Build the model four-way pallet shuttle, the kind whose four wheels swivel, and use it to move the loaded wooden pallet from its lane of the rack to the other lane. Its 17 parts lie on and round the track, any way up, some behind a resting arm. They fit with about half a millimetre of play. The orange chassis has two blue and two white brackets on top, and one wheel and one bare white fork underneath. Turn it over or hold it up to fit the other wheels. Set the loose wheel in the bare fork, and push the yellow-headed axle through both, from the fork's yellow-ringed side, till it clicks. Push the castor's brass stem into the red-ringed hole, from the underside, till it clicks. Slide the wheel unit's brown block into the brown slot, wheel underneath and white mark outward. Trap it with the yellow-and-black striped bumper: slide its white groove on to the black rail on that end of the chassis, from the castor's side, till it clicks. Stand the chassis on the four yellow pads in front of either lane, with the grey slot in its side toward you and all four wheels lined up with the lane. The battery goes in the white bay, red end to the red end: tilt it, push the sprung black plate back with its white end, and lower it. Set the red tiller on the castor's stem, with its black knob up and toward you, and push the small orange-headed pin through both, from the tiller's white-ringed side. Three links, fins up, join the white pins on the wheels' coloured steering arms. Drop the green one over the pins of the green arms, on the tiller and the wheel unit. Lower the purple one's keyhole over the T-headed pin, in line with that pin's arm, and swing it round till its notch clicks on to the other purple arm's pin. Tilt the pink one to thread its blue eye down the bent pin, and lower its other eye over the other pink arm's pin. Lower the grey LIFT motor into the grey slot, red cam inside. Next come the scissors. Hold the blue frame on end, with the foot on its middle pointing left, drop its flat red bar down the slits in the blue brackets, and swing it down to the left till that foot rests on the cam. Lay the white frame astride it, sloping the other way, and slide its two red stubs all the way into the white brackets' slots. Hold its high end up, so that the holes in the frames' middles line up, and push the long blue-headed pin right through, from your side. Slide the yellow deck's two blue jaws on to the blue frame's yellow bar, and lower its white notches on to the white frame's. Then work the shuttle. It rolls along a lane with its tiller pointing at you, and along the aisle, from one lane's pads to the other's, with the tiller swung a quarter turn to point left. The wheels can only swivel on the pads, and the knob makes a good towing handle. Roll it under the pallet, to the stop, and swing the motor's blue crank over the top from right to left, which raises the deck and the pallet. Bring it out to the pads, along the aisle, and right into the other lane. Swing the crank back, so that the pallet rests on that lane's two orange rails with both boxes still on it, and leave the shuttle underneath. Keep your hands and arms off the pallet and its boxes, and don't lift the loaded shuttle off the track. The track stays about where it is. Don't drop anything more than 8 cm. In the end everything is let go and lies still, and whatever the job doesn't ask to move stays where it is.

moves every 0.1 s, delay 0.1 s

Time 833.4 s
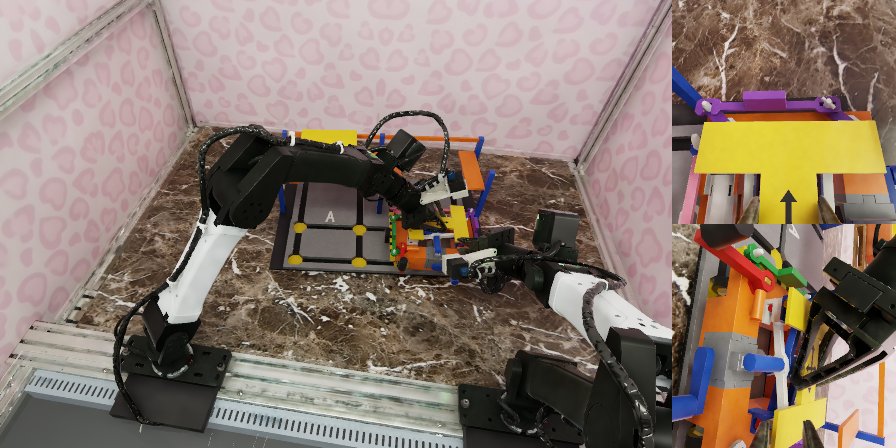C547 R563656381450550571492416554019 L561662399576565494490503401030

L497490499498500500500
L498491498499500501500
L497492499499499502500
L497492500499499503500
L497493500499499504500
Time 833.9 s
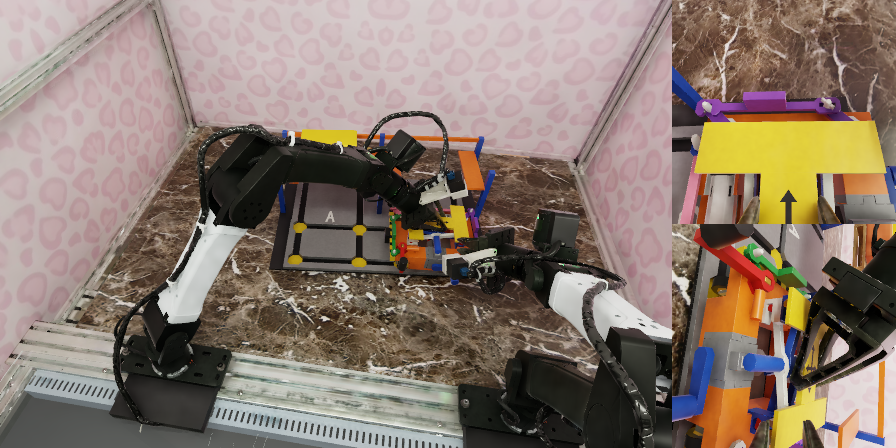C547 R563656381450550571492416554019 L561662399576565495490503401030

L497493500499500504500
L497494500499500505500
L497495500499500505500
L497496500499499505500
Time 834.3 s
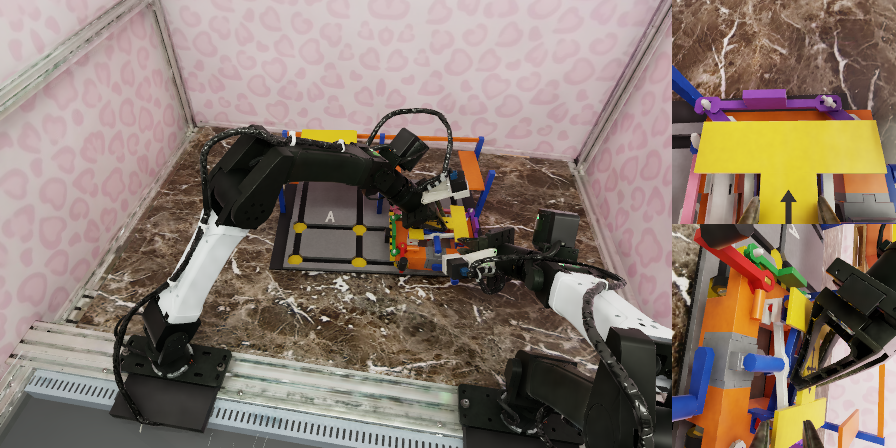C547 R563656381450550571492416554019 L561662399574567495490503401030

L497497500499499506500
L497498500499499505500
L497499500499499505500
L497499499499499504500
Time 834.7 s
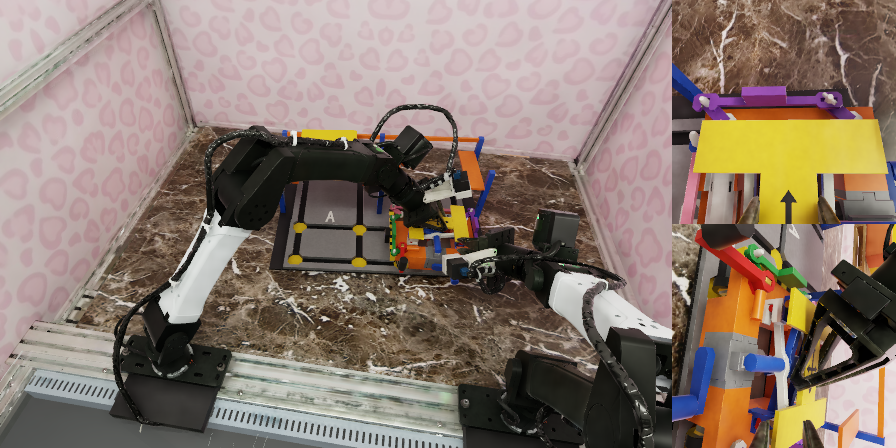C547 R563656381450550571492416554019 L561662399571570495490503401030

L497499500499499503500
L497499500
L498499500
L498498500
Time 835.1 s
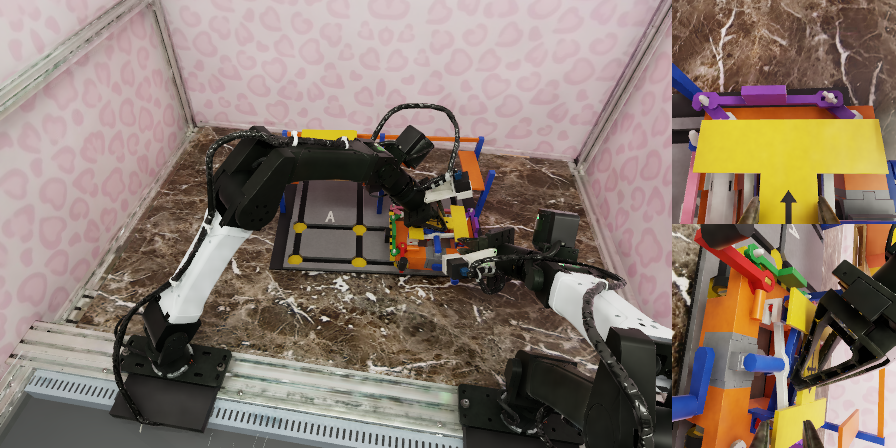C547 R563656381450550571492416554019 L561662399570571495490503401030

L498499500
L498499500
L498499500
L498499500
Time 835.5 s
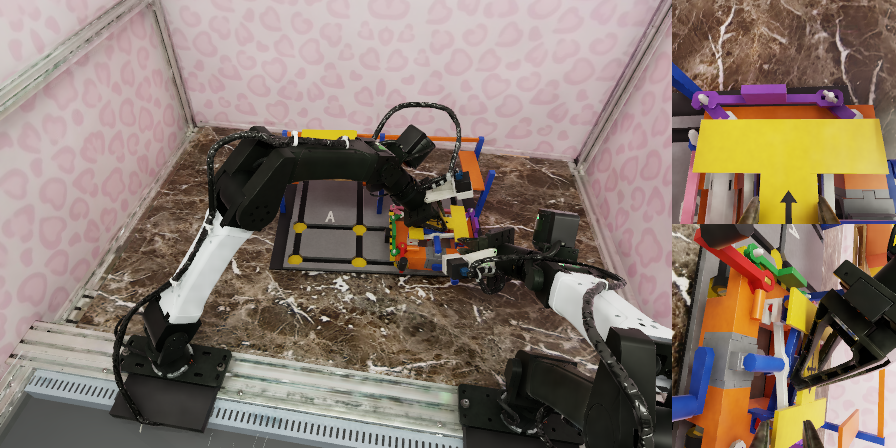C547 R563656381450550571492416554019 L560662399569572495490502401030

L498499500
L498499500
L498499500
L498499500
L498499500
L498499500
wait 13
L500498500500500500514
L500498499500501500513
L501497500501501499508
L503497503
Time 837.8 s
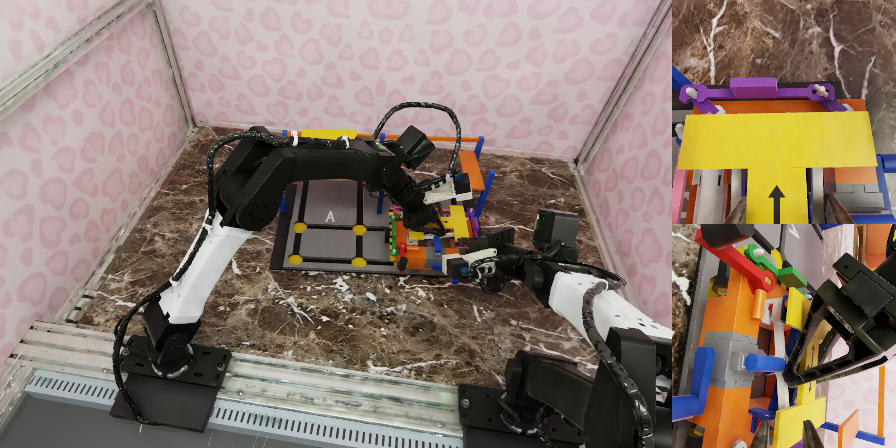C547 R563656381450550571492416554019 L560663398568573493490500401042

L503497503
L503497503
L500491505503499498500
L498485507503499498500
L492477507503500498500
L486468505503500498500
L483462506503500497500
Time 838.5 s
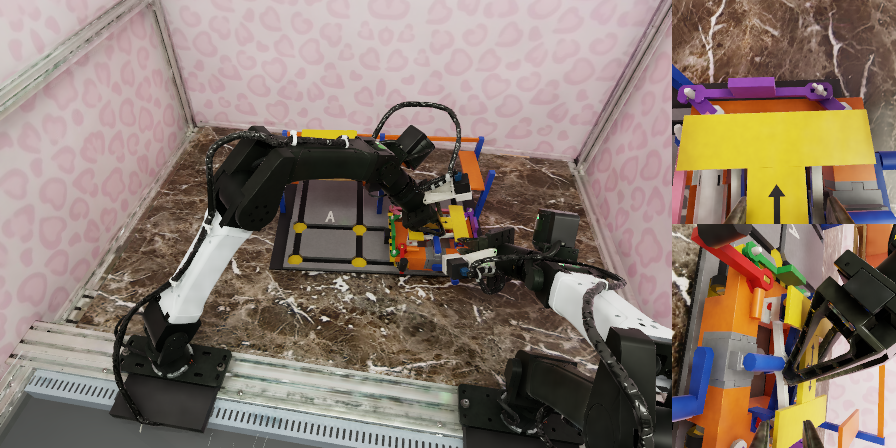C547 R563656381450550571492416554019 L559662398567574493490500401042

L482459507503500496500
L493462506504501493500
L502469504504502492500
L507475502504502492500
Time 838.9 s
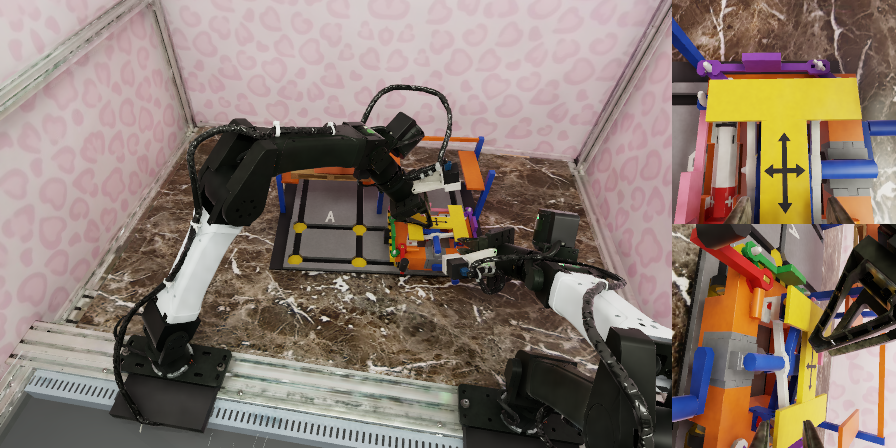C547 R563656381450550571492416554019 L551657399564577494492498400042

L508478503504502492500
L510477504505502491500
L510476504505502491500
L510477504505502491500
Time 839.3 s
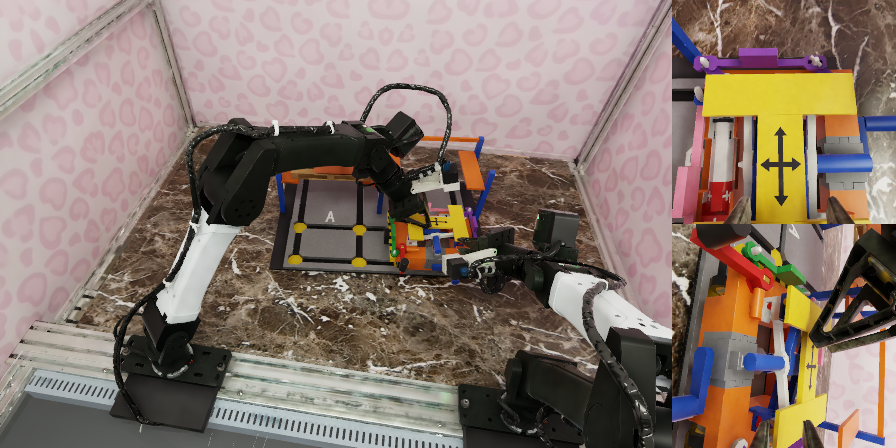C547 R563656381450550571492416554019 L551657399563577493492498400042

L510479504504502491500
L508484503503502493500
L505493502501501496500
L502499501
